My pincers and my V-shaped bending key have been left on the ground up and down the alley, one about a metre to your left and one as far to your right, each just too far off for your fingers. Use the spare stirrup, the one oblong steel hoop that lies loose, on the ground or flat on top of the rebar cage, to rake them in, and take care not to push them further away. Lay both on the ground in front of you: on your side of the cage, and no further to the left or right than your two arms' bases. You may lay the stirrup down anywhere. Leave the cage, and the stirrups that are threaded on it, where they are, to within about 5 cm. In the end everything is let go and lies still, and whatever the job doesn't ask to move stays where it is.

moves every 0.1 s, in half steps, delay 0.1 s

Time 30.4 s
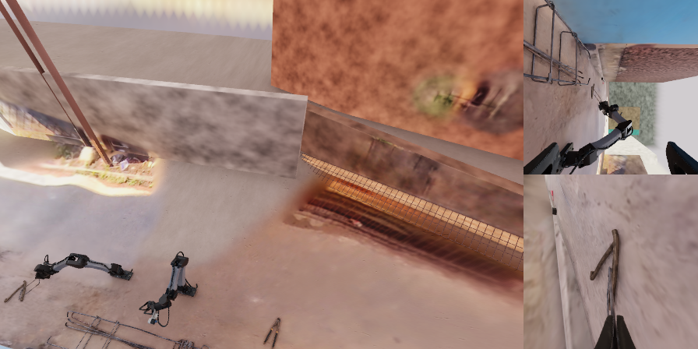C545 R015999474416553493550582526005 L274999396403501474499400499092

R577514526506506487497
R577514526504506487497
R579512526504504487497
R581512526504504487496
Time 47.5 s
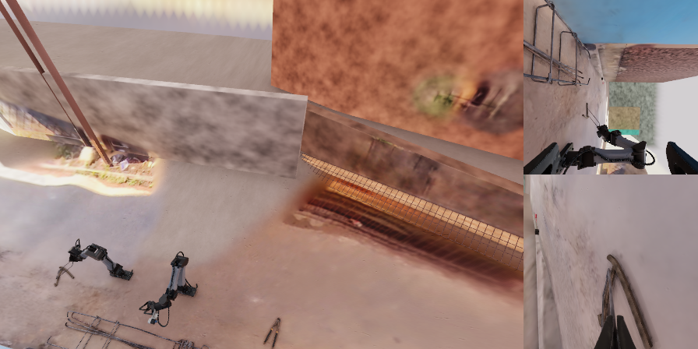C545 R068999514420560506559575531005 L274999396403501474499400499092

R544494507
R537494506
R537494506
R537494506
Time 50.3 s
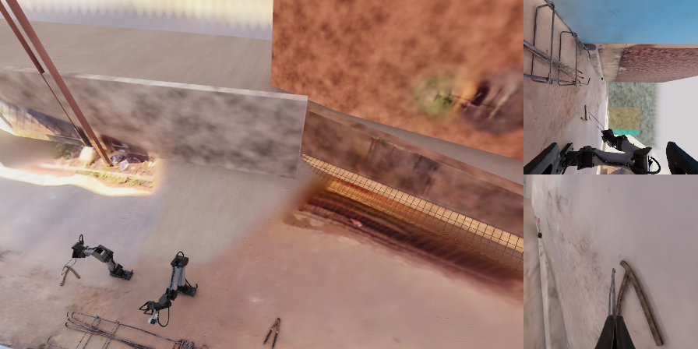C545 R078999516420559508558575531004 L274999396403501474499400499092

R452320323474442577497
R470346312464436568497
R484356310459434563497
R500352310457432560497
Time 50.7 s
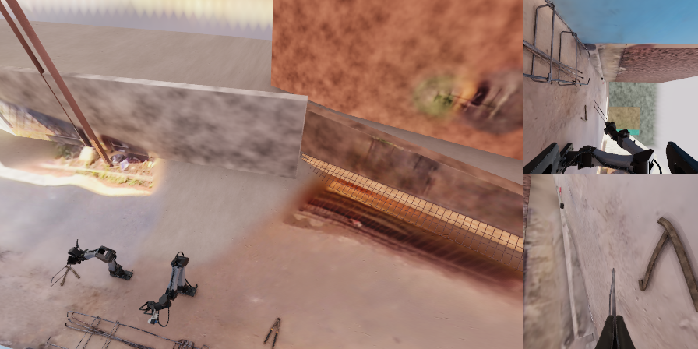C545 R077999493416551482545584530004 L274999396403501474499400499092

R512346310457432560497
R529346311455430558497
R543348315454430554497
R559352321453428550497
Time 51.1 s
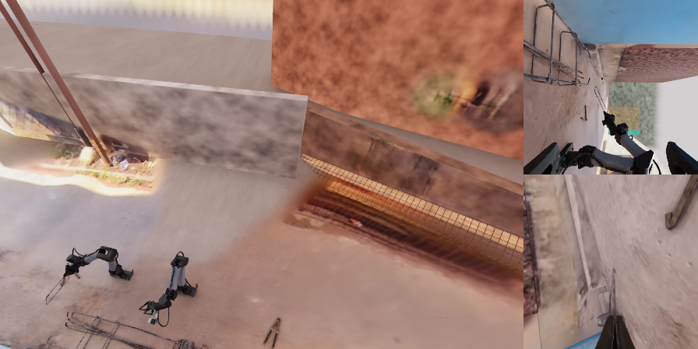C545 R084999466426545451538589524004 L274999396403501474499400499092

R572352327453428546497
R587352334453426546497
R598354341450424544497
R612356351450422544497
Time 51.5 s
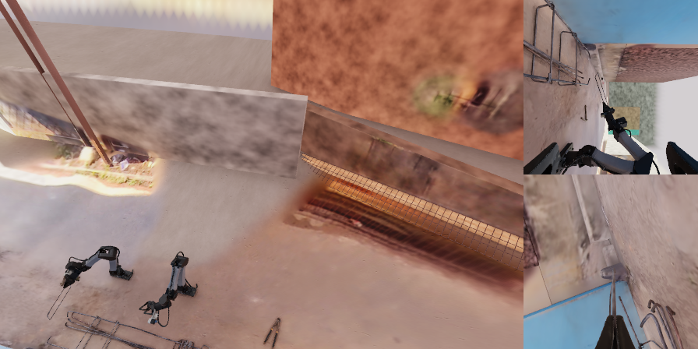C545 R097999442447539425537591520004 L274999396403501474499400499092

R621356357450422544497
R633352369451422548497
R642348376450422553497
R650348389448422555497
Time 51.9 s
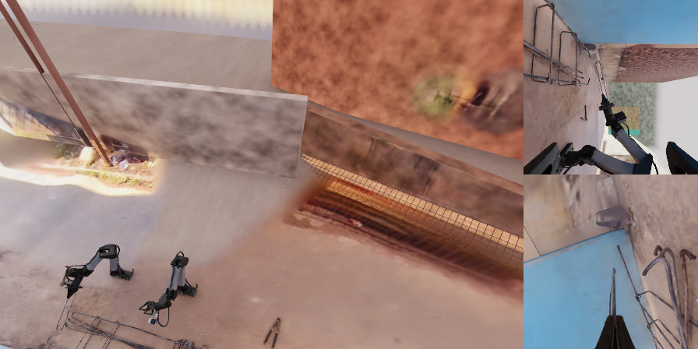C545 R117999423476530408534592521004 L274999396403501474499400499092

R656354396446420555497
R662364409443420552497
R667376419443420548497
R671396432444422541497
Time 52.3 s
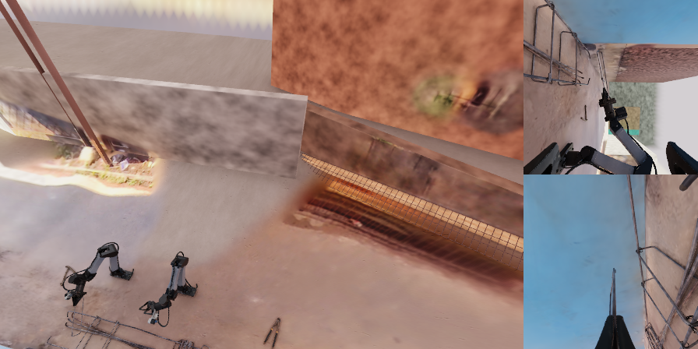C545 R141999408509521403521595522004 L274999396403501474499400499092

R673404442443422537497
R675410456441424534497
R677412466438424530497
R679418480435426526497
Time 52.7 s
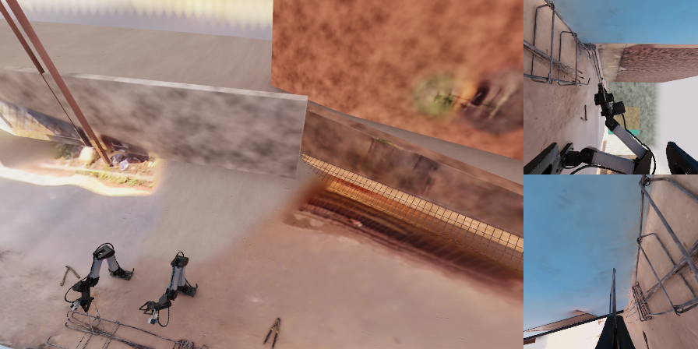C545 R167999399542516411512597523004 L274999396403501474499400499092

R679420492435428523497
R677422506432430519497
R677424516431430515497
R653420522431438511497
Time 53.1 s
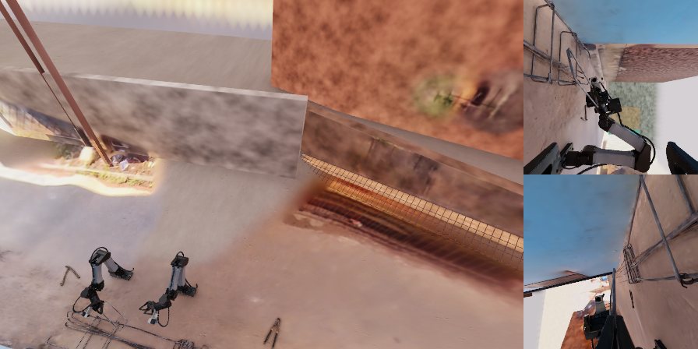C545 R195999398569513429504598521004 L274999396403501474499400499092

R632418526430446507497
R591410522432460505497
R566406518434470502497
R540404512438478502497
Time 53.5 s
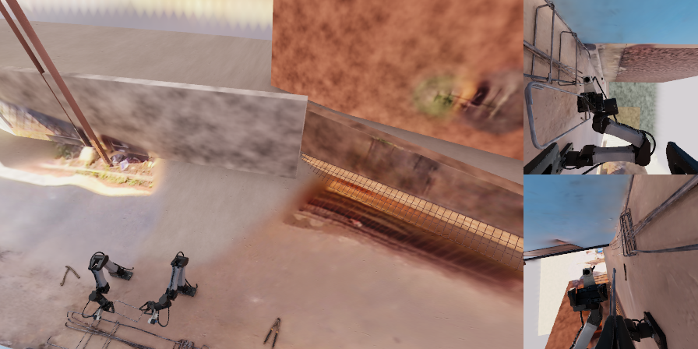C545 R213999401583510445499599517004 L274999396403501474499400499092

R528406508439482502497
R521408505443484501497
R519410505445484501497
R519410505447484500497
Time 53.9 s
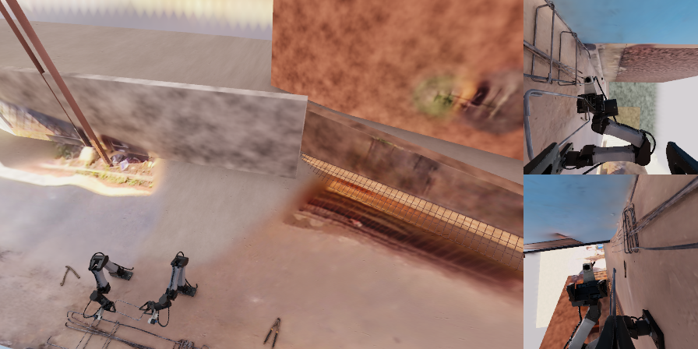C545 R215999401584508447498599513004 L274999396403501474499400499092

R519410505447486500497
R517414503449486500497
R510420500451490500497
R504430497458496501497
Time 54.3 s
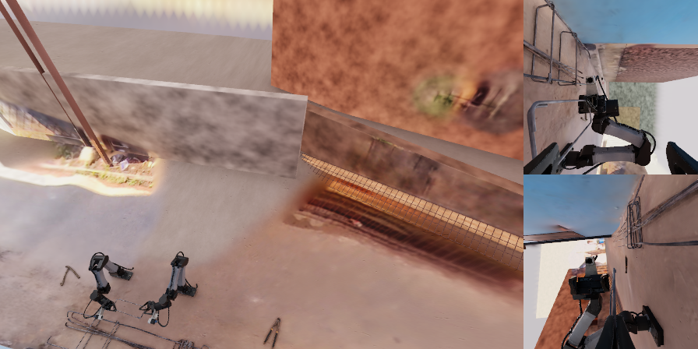C545 R217999402587505451498600507004 L274999396403501474499400499092

R502444498465498499497
R500458500474502500497
R500466500478502500497
R500472500482502499497
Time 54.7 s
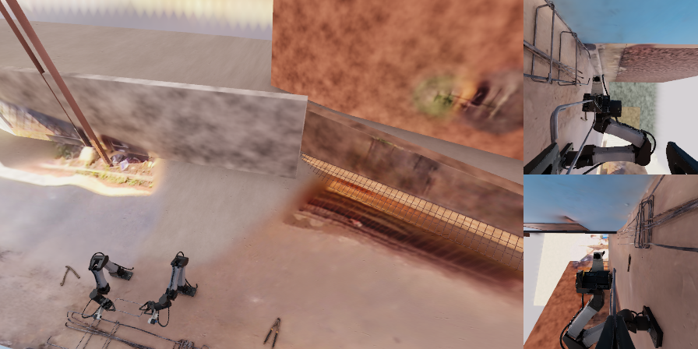C545 R218999402588500453498600497004 L274999396403501474499400499092

R498478498486502500497
R498486498492502499497
R498492498
R498496500
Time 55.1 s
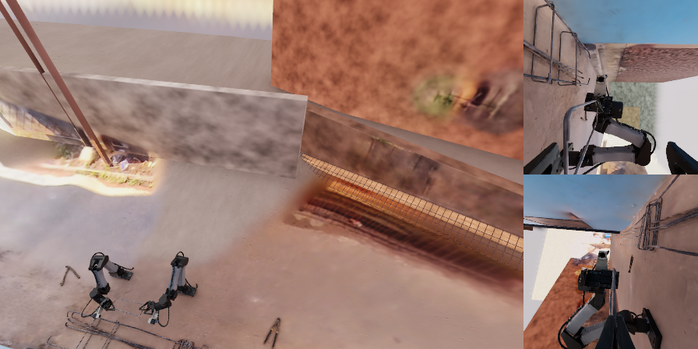C545 R218999402588497453498600490004 L274999396403501474499400499092

hold
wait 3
L497504496500504500500
L493508493500508500500
L481522483500520500500
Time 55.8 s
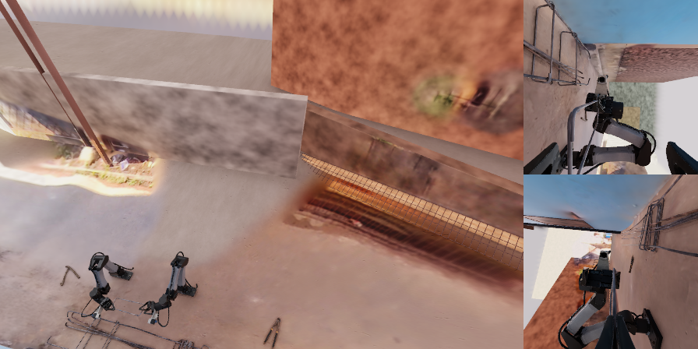C545 R218999402588496453498599489004 L274999396403502475499400498092

L470530478500530498500
L457534470496534501490
L451534469490534502490
L436524492486532502473
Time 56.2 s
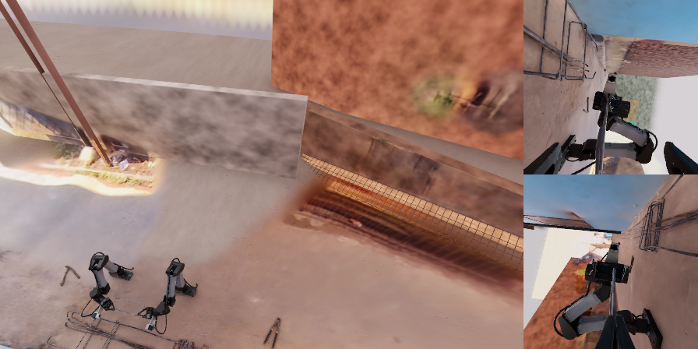C545 R218999402588496453498599489004 L270999390401505485497401491086

L427512514484530503478
L439494524483520505480
L456490515485510504491
L476492502490502502492
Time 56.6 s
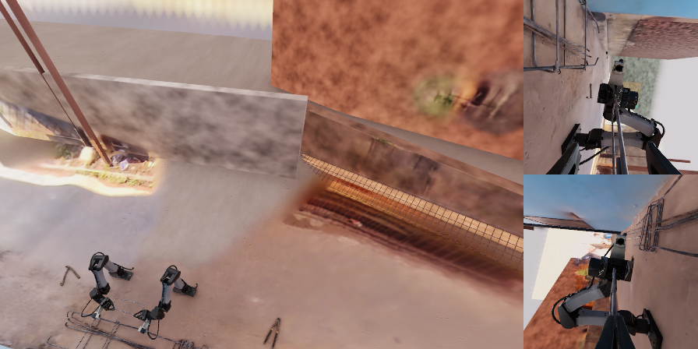C545 R218999402588497452498599490004 L259999392400504500496400494056

L483494497494498501500
L489496494496498501483
L491500495496498501485
L495500495498498500492
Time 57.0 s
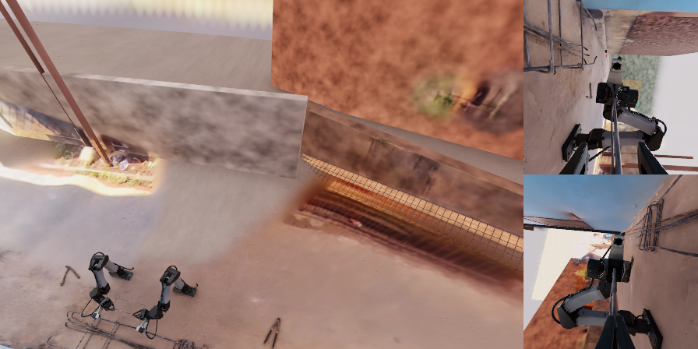C545 R218999402588497452498599490004 L257999392400503500497400496040

L495500495
L495500495
L495500497
L495500497498500500464
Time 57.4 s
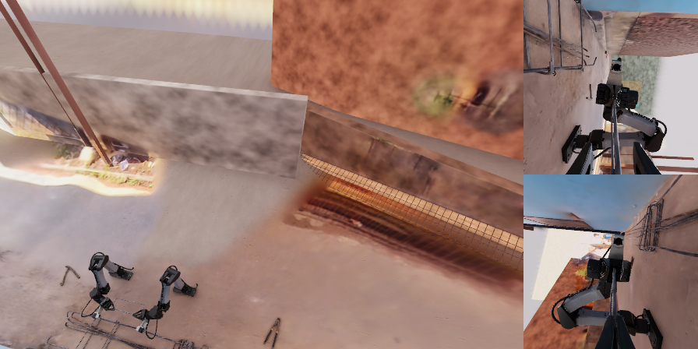C545 R218999402588497452498599490004 L257999392400503499497400497036

L498500498498500500464
L498500498498500500485
L500502500500500500494
L500502498500500500494
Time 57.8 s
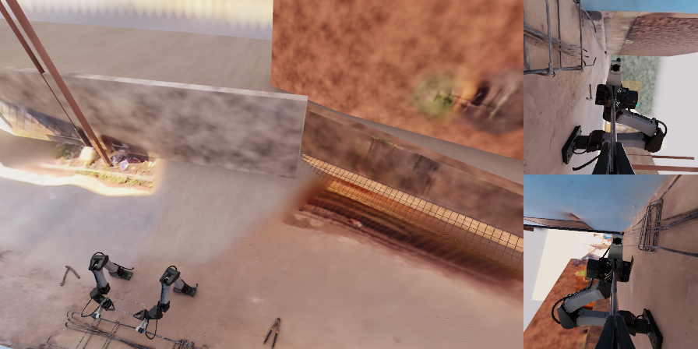C545 R218999402588497452498600491004 L257999392400503499497400497007

L500502500500500500494
hold
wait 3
R502498500498500500540
R502498500498500500540
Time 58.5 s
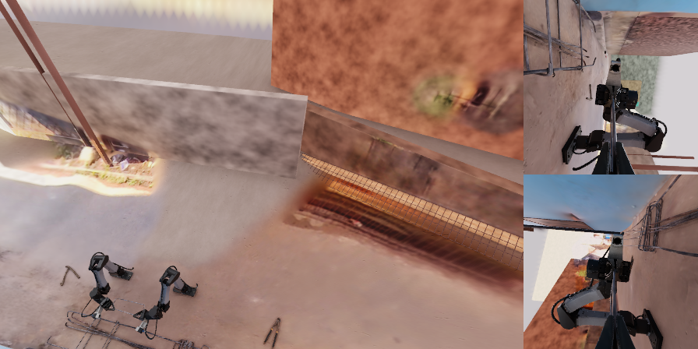C545 R218999402588497452498600491010 L257999392400503499497400497007

R500500500498500500534
R500502500500500500508
hold
R500504500
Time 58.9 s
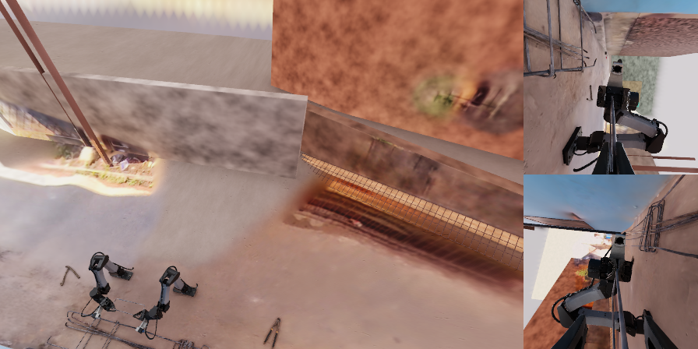C545 R218999402588496452498599489050 L257999391400503499497400498007

R500504500
R500504500
R491502509502504500500
R481498519500508500500
R455496546500522500500 L514496488500494500494
R431490564498536500500 L526492476502488500494
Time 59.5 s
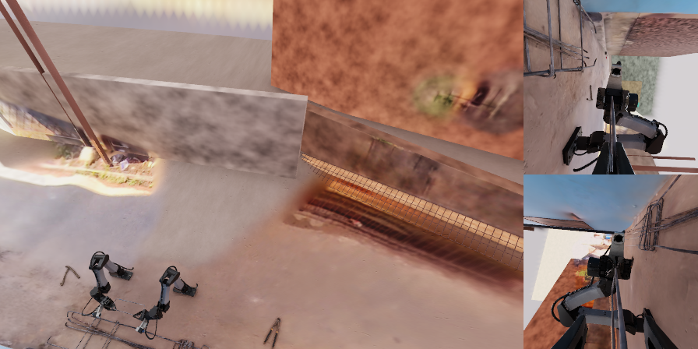C545 R217999405587496451498599490050 L257999391400503499497400498007

R393504527508554499506 L568482441504472499494
R367520479520564497506 L604472413504458499494
R346536437533568493511 L632464402504448499494
R337546433543568489508 L639460405506446499494
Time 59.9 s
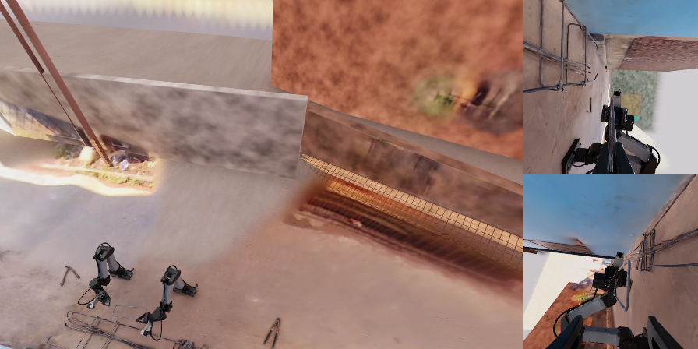C545 R200999409571496430496600491057 L268999382401504483497400495007

R341530442541562487510 L640460415506446501494
R342514448534558486506 L645460420506446501494
R346506464532554487508 L651462431507446503494
R351506477534550482505 L656462439507446503494
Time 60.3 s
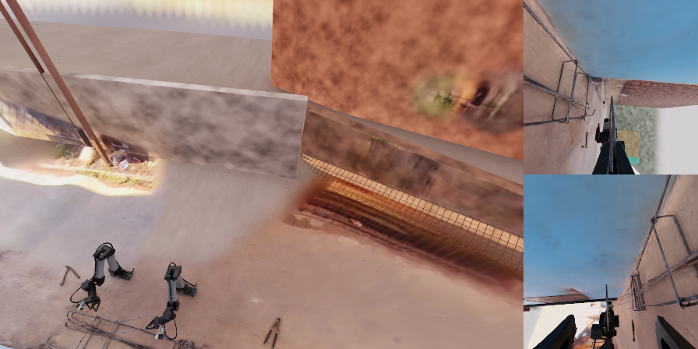C545 R174999401543507410502600509069 L292999368411505454499400492007

R357504490533548481508 L660460452505444503494
R360500500531546481506 L662458460502444502494
R366496511529546479509 L663454470500444500494
R368490521529546479506 L666450476498444500494
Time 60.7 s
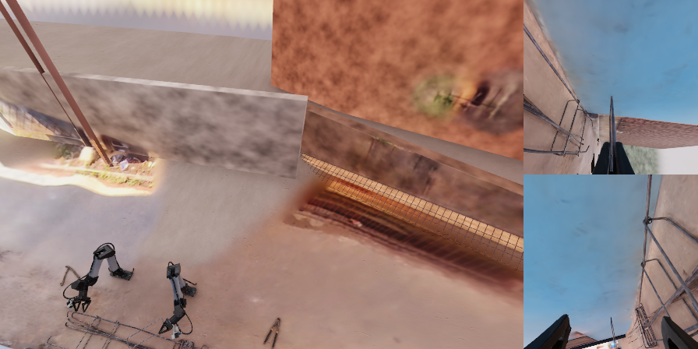C545 R151999399519518403514597520080 L319999360430506429502401489007

R370486533527546478508 L669452481496440499494
R373482542527546479505 L670454485493438497494
R377480554525548480508 L671460493495434497494
R380478564525550480505 L674462497495430495494
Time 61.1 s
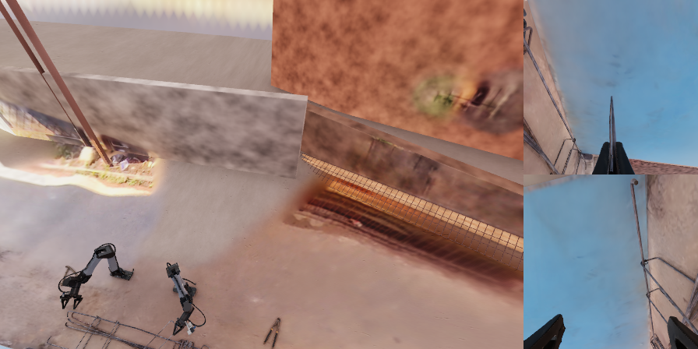C545 R129999404496528404527593526089 L346999357457506410505401491007

R382482575527550481500 L679470506497426494494
R382486584530550483500 L682476514497424496494
R383498593534548484500 L686482525500422498494
R384516597538546486500 L688486533500420498494
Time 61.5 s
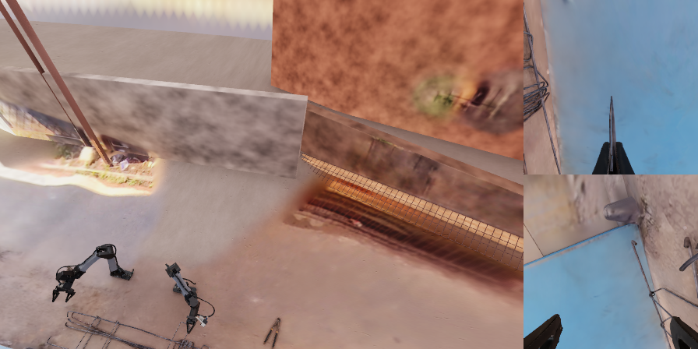C545 R108999416473538412540588526093 L372999359492507401505400493007

R387542605546540483500 L686488547500420498494
R392556612552536482500 L684486560500420498494
R398566622556530481500 L680486575499418496494
R405572630560524480500 L676484585499418496494
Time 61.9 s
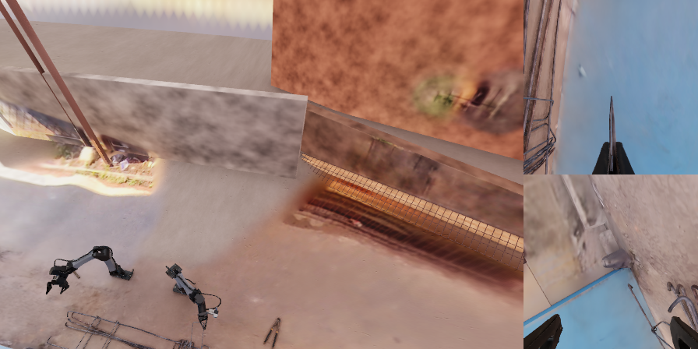C545 R089999431457555429551580531093 L399999366531510406507401492007

R416582637563516478500 L668486599501418496494
R427590641567510475500 L665484607501418496494
R444600643566500469500 L657484619501416494494
R454606645567494465500 L652486626501416494494
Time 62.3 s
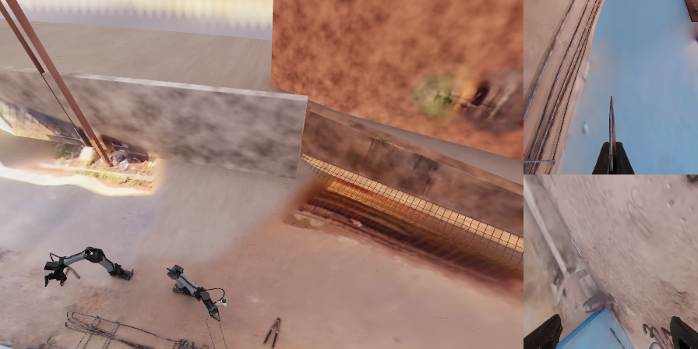C545 R072999452454575452561565544093 L424999381566513426510401492007

R469612649564484459500 L643486635501416494494
R483616650564478455500 L640484642501416494494
R500618650559470450500 L641482638501418492494
R513620648556464446500 L646482629501422492494
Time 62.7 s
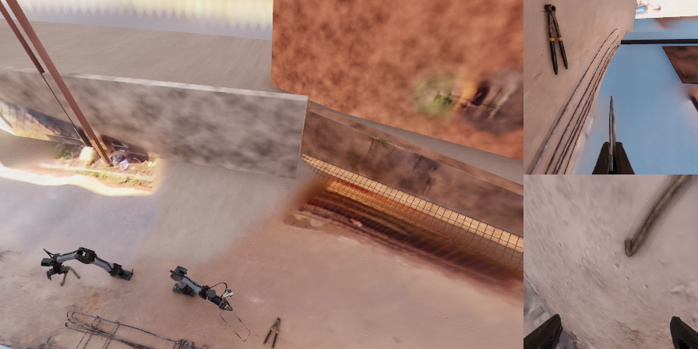C545 R062999474468592476568540562093 L445999400589515458513401492007

R527606629546462448500 L640476577501444494494
R536592610539462449500 L630468530499464496494
R541564577528468457500 L612458494500482500494
R537544553519474467500 L598456480501490504494
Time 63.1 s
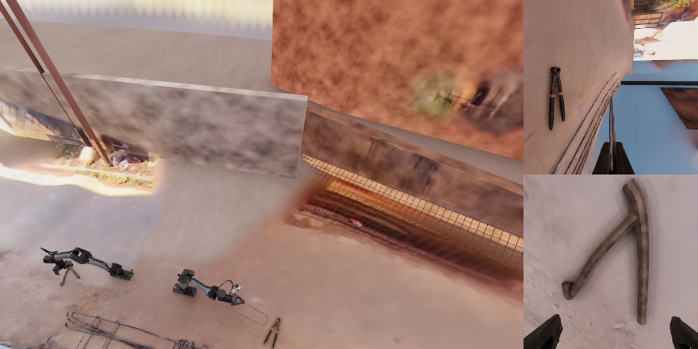C545 R060999494489599494563512577093 L468999410598515484514401492007

R535526531512482474500 L586468478501494508494
R529518518507488481500 L582482479502494514494
R522514513503494483500 L576504480505496517494
R522516509502496486500 L570516481505496521494
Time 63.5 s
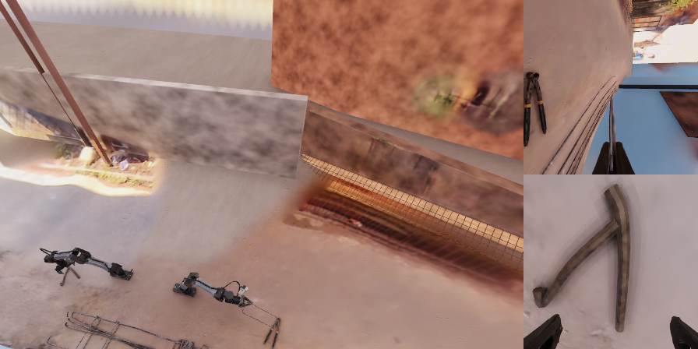C545 R062999498495600499556504582093 L482999405598516486515401492007

R520516509502498486500 L564540482508496523494
R520518509502500486500 L562556482508496525494
R517516507502500488500 L549580488508496525494
R513510504501500492500 L537598492508496525494
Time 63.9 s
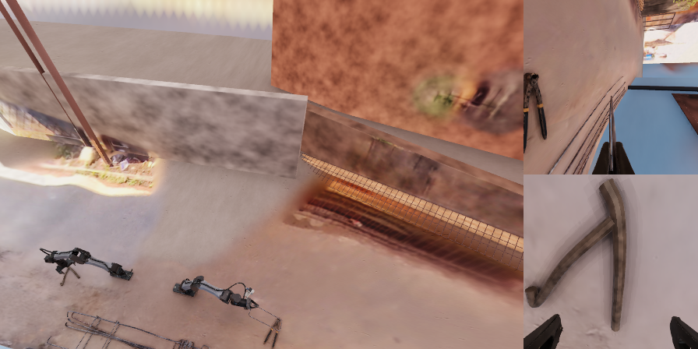C545 R063999498499600499556501583093 L493999401596525487523403489007

R506502501 L524600498508496523494
L522586499505496517494
L518564501504496512494
L516544501501496506494
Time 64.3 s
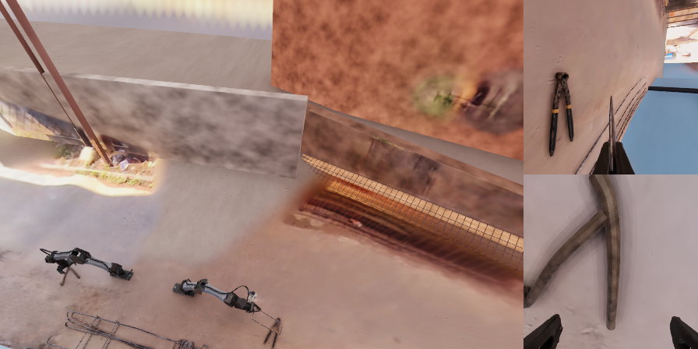C545 R064999499502600499556500583093 L496999399592538488536408483007

L514528502
L514520502498496500494
L512512502
L512508502
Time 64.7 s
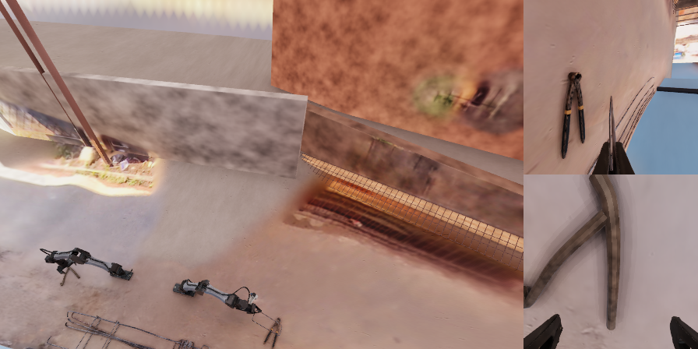C545 R064999499502600499556499583093 L497999399590542489540410482007

L511502504
L511500504
L511500504
L511500504
L511500504
L511500504
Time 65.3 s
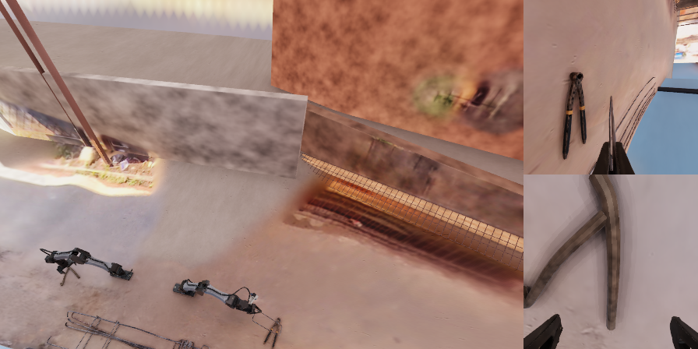C545 R064999499502600499556499583093 L497999399590543489540410482007

L511498504
L509492503
L507486503
L504484501
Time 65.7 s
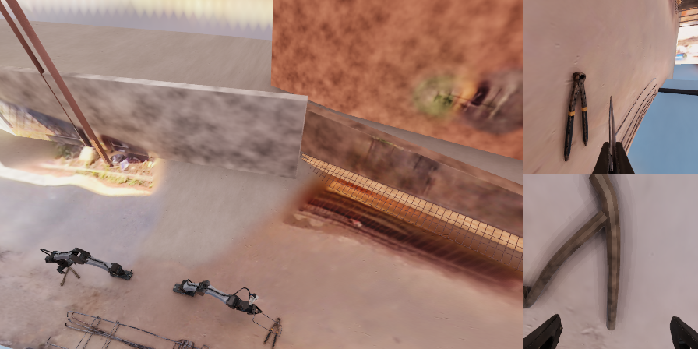C545 R064999499502600499556499583093 L498999399590543490541410483007

L502486502
L500492500
hold
hold
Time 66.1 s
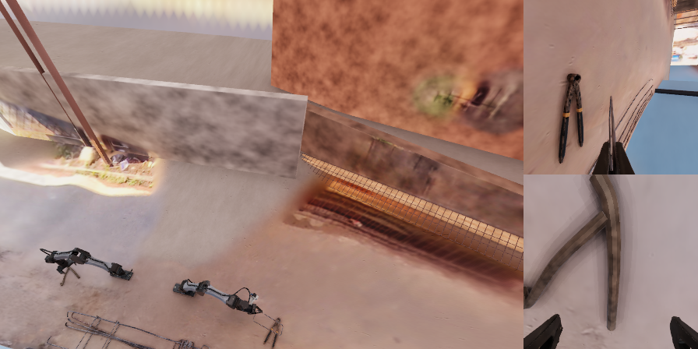C545 R064999499501600499556500583093 L498999399591541490539409484007

hold
R500506500500500500496 L502510500502500502494
R500512498 L504520499505500503494
R502530498500498500481 L510542498505502505494
R503546495500498498484 L512568498507502509494
R507552495499498496482 L510586496510502513494
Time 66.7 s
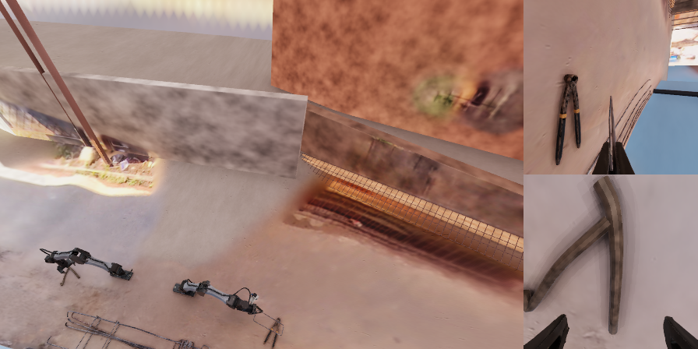C545 R063999499500600500556500583078 L500999399591540490538409484007

R505544495500498498490 L507586495512504512494
R505534495500498498494 L506570497512504510494
R505524495 L502540500509504507494
R507518495 L502528500507504505494
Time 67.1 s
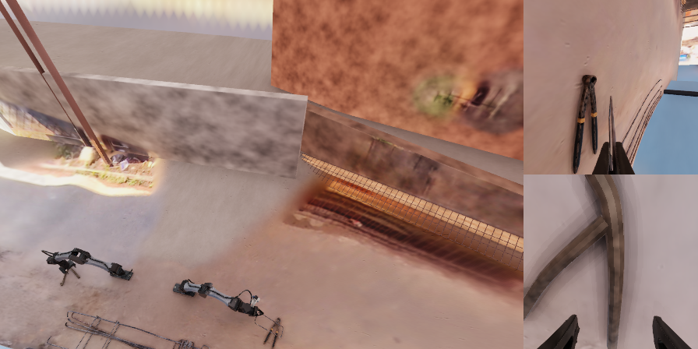C545 R063999499500600500556500583064 L501999398589545491543412481007

R509518494 L500526498507504503494
R514520496 L500532498507504505494
R514518496 L500540498507504507494
R514518496499498494500 L502544498509504507494
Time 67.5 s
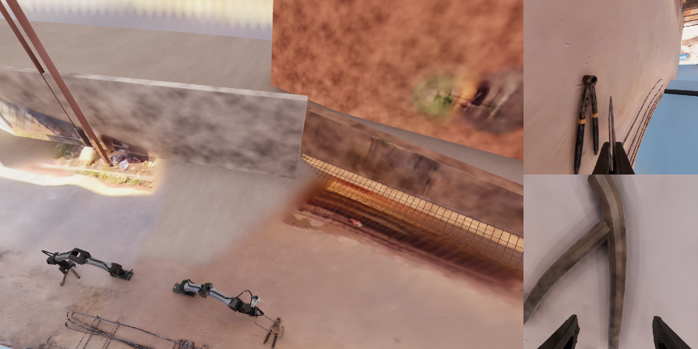C545 R063999499499600500556501583064 L501999398589545491542412481007

R513516494 L502542498509504507494
R513516494499498494500 L500538498507504507494
R513514494499498494500 L498532498507504505494
R514514496499498494500 L496524499507504505494
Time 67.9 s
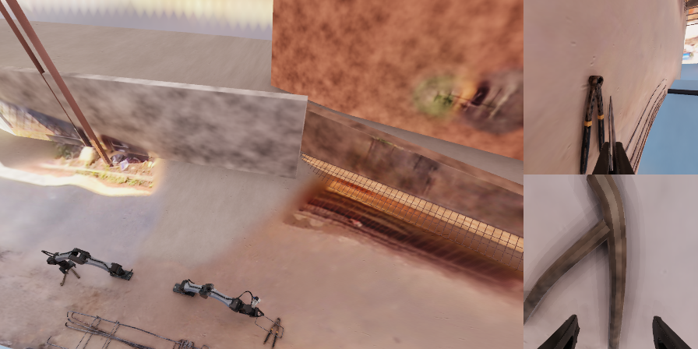C545 R063999499499600500556501583064 L502999398588546491543412480007

R514512496 L496522499507504505494
R510508496 L496522499507504505494
R504502497 L496522501505502505494
L496522501505502505494
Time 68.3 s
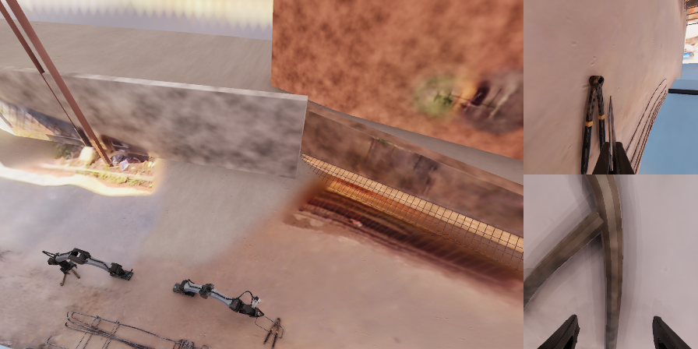C545 R065999499502600499555499583064 L502999398588546491543412479007

L496522501505502505494
L496520501505502505494
L496518501505502505494
L496518501
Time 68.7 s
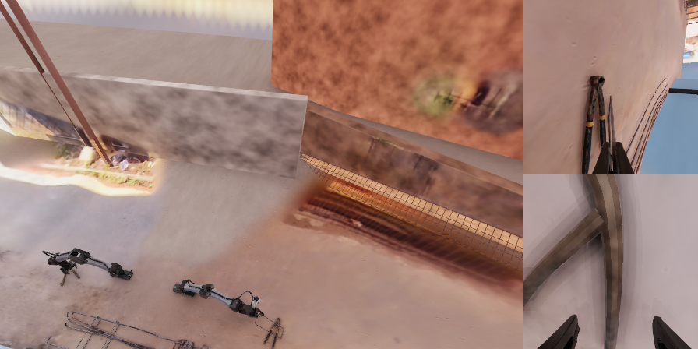C545 R065999499502600499555499583064 L502999398588546491543413478007

L496518501
L496518501
L496518501
L494518501
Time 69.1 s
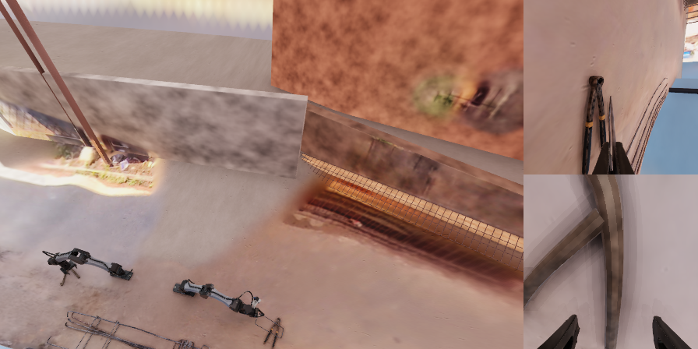C545 R065999499502600499555500583064 L502999398589546491543412477007

L494518501
L494518501
L494518501
L494518503
L494516503
L494516503
L494516501
L494516501
L494516501
L494516501
L494514501
R500504500 L496514501
R500512500 L496514503
R500514500 L496510501
R500520500 L498510500
R502526500 L498508500
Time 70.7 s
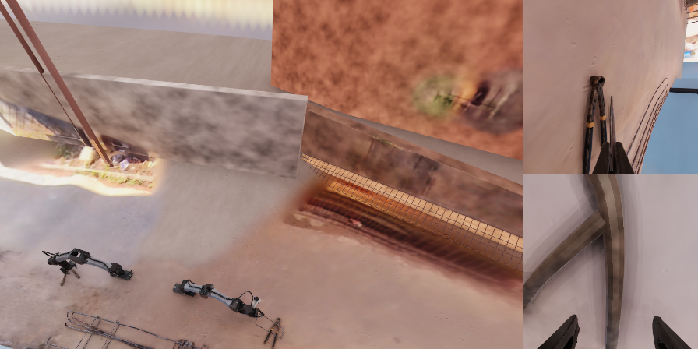C545 R064999499501600499555500583064 L502999398588546491543413477007

R504528499 L498506500
R506532501 L498506500
R508532501 L498506500
R508530499 L498506502
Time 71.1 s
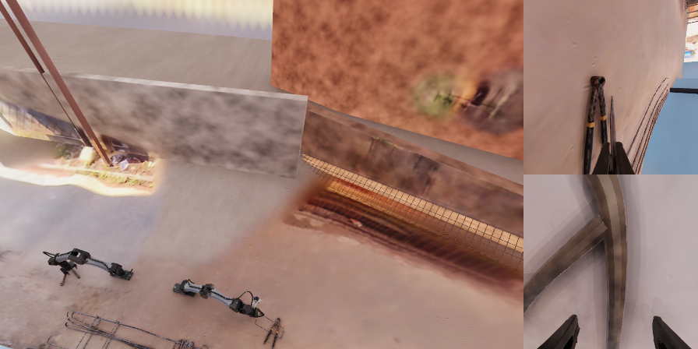C545 R064999499501600499555500583064 L502999398588546491543413477007

R506530499 L498506500
R506532499 L498506500
R506530501 L498506500
R508532499 L498506500
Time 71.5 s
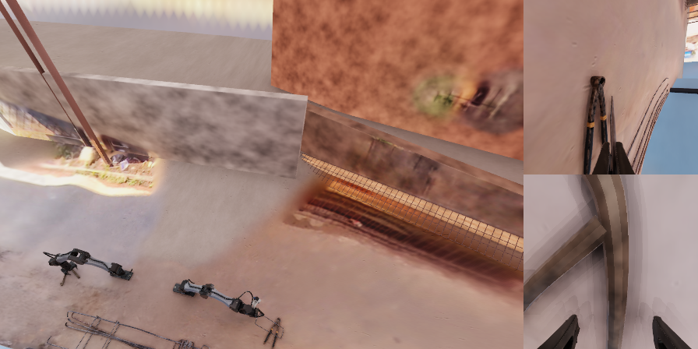C545 R064999499501600499555500583064 L502999398588546491543413477007

R506532499 L498506500
R506530499 L498506500
R508530501 L498504500
R508532499 L498504500
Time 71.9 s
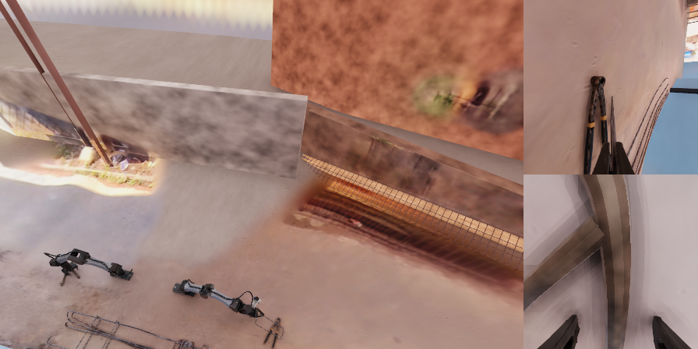C545 R064999499501600499555500583064 L502999398588546491543413477007

R500500500500500500500
hold
R500498500
hold
R498500500500500502460
R498500500500500502460
R498500500500500502460
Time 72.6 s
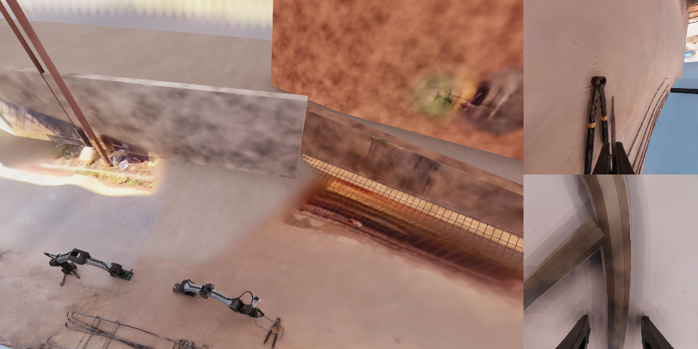C545 R064999499501600499555500583035 L502999398588546492543413477007

R498500500500500500476
R498500500500500500485
R498500500500500500486
R498500500500500500486
